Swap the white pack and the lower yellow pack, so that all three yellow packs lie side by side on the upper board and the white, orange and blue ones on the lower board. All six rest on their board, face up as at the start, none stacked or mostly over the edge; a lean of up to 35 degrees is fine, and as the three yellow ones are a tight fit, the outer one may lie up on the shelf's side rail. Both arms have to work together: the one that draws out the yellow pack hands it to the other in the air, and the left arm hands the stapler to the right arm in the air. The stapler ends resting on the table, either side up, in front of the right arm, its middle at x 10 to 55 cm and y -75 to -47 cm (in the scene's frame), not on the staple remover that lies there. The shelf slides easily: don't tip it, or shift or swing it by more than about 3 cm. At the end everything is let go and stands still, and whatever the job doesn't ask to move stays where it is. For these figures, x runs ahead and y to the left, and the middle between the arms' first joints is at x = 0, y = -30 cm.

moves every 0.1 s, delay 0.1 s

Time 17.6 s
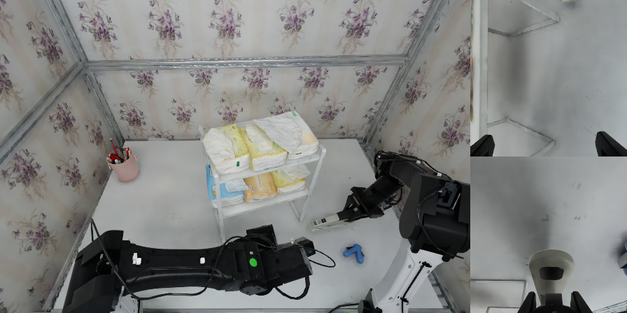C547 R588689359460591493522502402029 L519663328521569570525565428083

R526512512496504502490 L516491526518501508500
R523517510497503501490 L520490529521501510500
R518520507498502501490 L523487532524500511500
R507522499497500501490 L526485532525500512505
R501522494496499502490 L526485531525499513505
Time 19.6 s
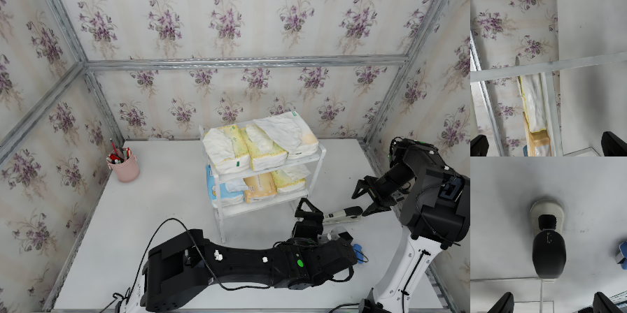C547 R598684366458590492516499401065 L544657346509524597494597477093

R500488494
R500491493
R499494491
R499495491
R499496492
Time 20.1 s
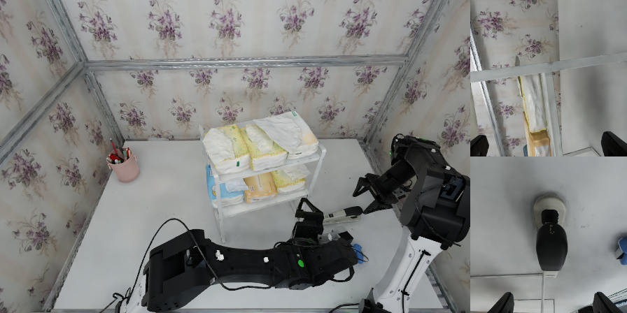C547 R599682366458590493516499401065 L544657347509523597495597477093

R500496492
R500496493
R500497494
R500500496
R501502497
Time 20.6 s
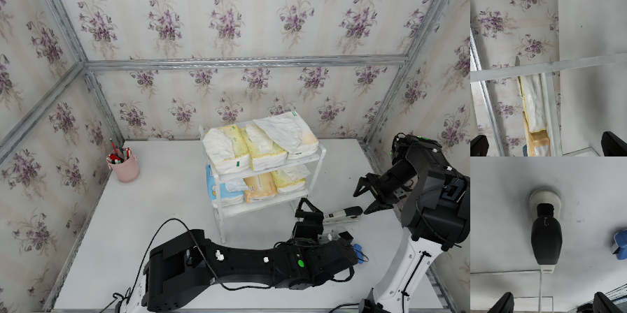C547 R598680365457590492516499401065 L544657347509523597495597477093

R501503498
R500502499
R500502499
R500502499
R500502499
hold
